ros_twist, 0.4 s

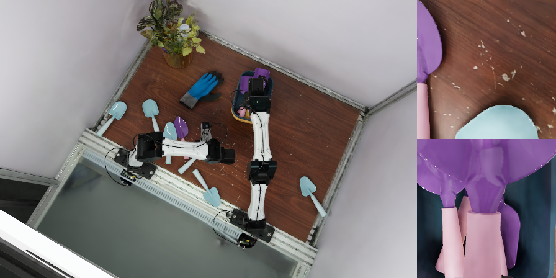R 478 -64 164, 36 7 -93, 18 -98 0, 23. L 225 58 98, 37 38 -85, 53 -83 -14, 47. Camera -36 -100 1482, 20 10 -97, 46 -89 0

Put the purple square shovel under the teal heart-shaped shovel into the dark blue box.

right_twist: {linear: {x: 0.000, y: 0.000, z: -0.001}, angular: {x: 0.00, y: 0.00, z: 0.00}}
right_gripper: {position: 0.017}
left_twist: {linear: {x: -0.067, y: 0.022, z: -0.016}, angular: {x: 0.05, y: 0.06, z: 0.11}}
left_gripper: {position: 0.047}
